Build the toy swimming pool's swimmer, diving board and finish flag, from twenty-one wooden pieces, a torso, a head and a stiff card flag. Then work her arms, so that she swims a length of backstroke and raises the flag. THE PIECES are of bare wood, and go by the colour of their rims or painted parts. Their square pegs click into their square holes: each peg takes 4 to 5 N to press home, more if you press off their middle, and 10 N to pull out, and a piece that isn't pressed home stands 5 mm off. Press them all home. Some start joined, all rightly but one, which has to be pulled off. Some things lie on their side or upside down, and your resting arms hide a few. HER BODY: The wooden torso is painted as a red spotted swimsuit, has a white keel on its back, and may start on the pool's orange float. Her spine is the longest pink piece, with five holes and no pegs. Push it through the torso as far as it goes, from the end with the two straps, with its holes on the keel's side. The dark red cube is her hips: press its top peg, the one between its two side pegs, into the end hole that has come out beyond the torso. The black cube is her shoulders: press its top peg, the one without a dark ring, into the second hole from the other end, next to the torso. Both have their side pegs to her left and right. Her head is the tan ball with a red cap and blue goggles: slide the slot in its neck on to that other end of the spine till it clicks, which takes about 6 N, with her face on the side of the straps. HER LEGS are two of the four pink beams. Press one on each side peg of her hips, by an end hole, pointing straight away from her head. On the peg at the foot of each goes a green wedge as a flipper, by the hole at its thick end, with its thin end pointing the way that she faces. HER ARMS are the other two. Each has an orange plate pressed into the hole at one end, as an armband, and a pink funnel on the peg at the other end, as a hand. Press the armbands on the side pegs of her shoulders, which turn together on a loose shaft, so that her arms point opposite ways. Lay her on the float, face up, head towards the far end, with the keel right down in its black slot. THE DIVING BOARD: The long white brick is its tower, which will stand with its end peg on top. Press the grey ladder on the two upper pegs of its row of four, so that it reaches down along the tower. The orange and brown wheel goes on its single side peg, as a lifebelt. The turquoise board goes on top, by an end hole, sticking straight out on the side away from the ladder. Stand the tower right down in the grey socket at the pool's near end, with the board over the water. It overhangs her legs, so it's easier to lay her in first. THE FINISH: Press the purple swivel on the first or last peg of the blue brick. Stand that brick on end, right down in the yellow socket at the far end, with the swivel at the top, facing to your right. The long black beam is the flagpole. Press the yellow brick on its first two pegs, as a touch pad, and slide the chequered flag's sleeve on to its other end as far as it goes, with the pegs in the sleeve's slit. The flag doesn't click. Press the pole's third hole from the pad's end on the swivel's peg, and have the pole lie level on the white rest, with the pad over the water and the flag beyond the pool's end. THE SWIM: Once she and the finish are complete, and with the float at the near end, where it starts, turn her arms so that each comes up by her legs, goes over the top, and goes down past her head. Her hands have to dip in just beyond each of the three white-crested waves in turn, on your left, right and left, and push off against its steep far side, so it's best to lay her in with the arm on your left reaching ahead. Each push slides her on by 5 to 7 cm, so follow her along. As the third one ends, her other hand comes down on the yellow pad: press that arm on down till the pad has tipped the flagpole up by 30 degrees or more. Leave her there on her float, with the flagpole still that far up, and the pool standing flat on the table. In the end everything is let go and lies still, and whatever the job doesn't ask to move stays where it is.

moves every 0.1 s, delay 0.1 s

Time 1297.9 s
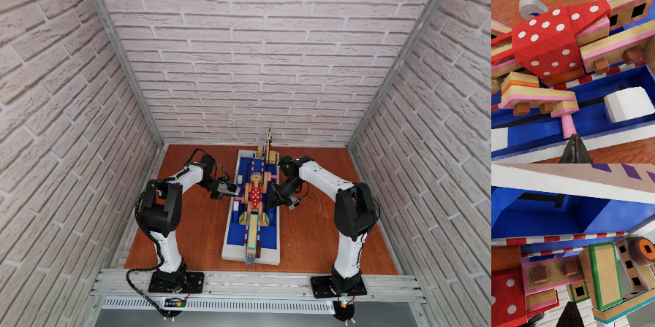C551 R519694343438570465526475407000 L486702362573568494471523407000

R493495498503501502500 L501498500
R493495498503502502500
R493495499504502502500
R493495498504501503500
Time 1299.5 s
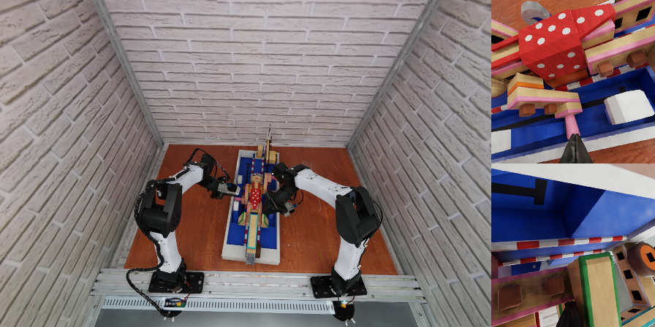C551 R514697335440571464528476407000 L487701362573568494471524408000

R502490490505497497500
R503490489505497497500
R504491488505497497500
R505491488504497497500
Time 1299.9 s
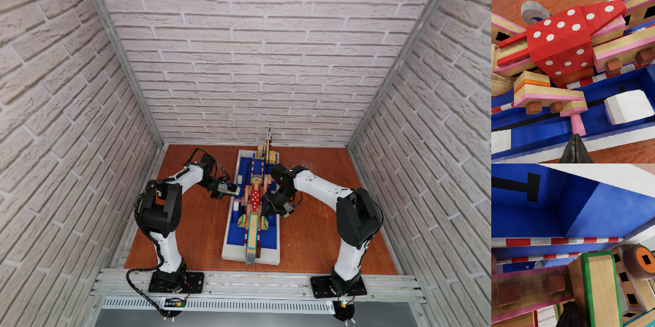C551 R514696333442573464531478407000 L487701362573568494471524408000

R505491488504497497500
R505491488504497496500
R505491487504496496500
R505491487504496496500
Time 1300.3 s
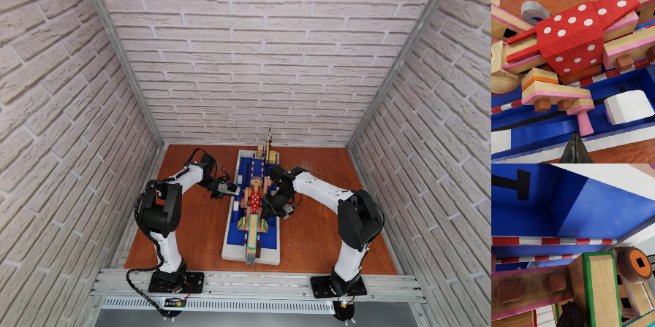C551 R513696330445575463533479408000 L487701362573568494471524408000

R505491487504497496500
R506492488504497497500
R506491487504497497500
R506492488504497496500
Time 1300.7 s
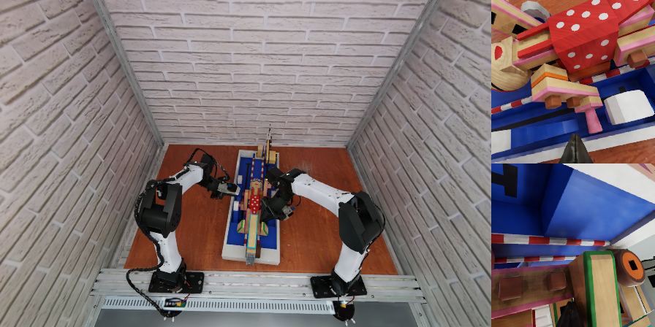C551 R513696327448577462536480409000 L487701362573568494471524407000

R506492488504497496500
R506492487504497496500
R506492487504497496500
R506492488504497496500
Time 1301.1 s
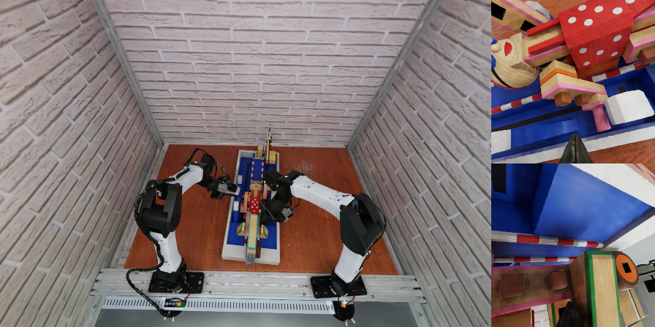C551 R512696324452579462540481410000 L487701362573568494471524407000

R506492488504497496500
R507492488503497496500
R507492490503498496500
R507492490503498496500
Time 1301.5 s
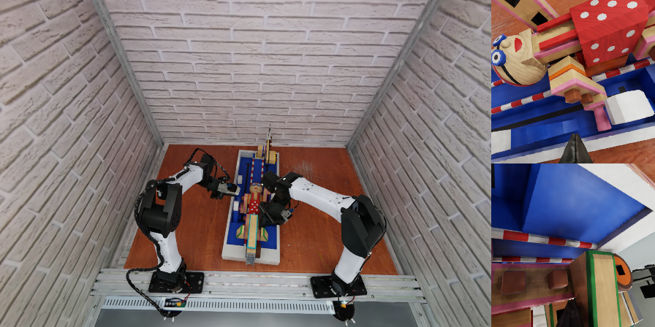C551 R512696321455581462542481411000 L487701362573568494471524407000

R507492490503498496500
R507491489504498496500
R507492488504498496500
R507491490503499497500
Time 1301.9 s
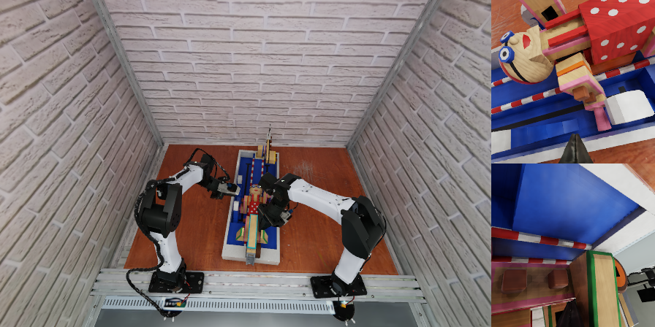C551 R512696319458582462545482412000 L487701362573568494471524407000

R508492493502500497500
R508492493
R508492493
R509489494
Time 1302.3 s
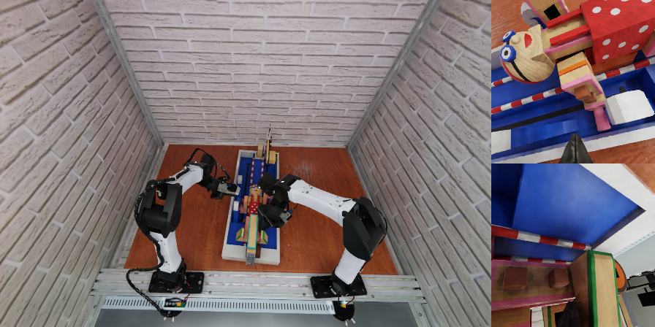C551 R512696319459583463544483412000 L487701362573568494471524407000

R510487496
R510486498
R510485499
R511483500
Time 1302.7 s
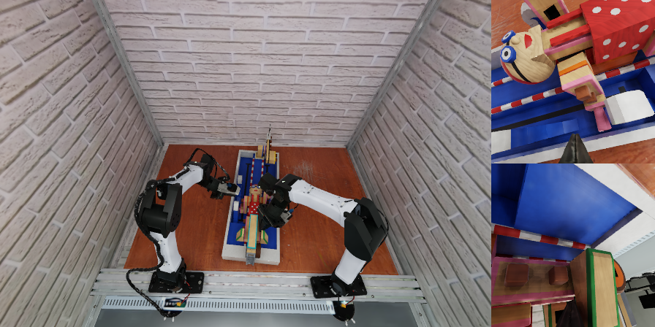C551 R512695319459584464544484412000 L487701362573568494471524407000

R512483501
R511483502
R510483502
R509483503
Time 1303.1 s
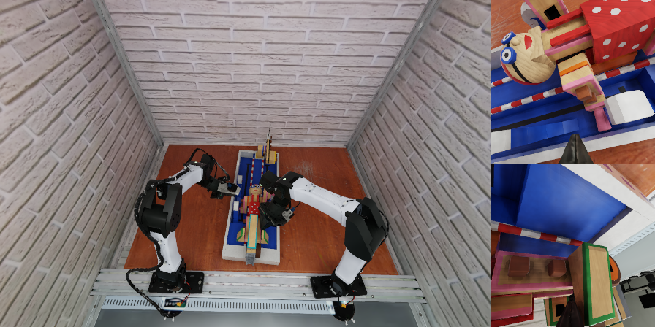C551 R514693320460584463544482412000 L487701362573568494471524407000

R509484504
R509484505
R508485506
R506485508
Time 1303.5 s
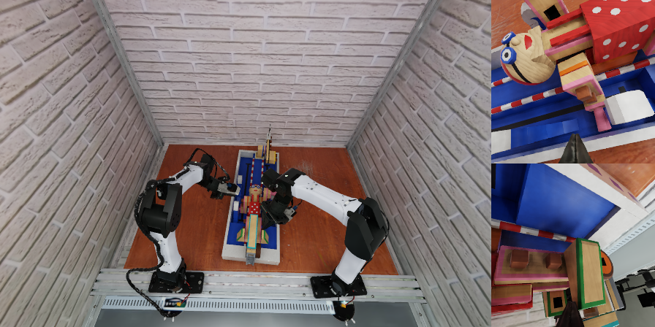C551 R516690320462584462544480412000 L487701362573568494471524407000

R505486510502499502500
R505487511502499502500
R505488511
R505489511
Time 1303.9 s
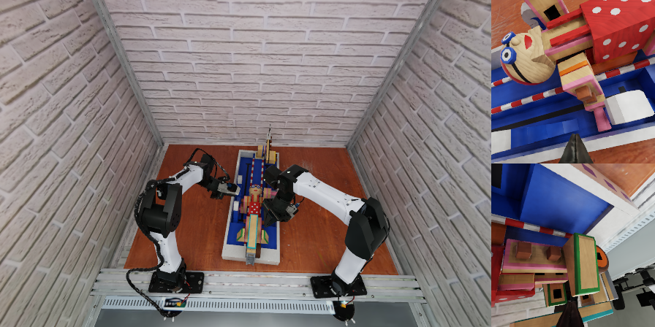C551 R517687321461584462545481413000 L487701362573568494471524407000

R503492509
R502495508
R501497507
R500498507
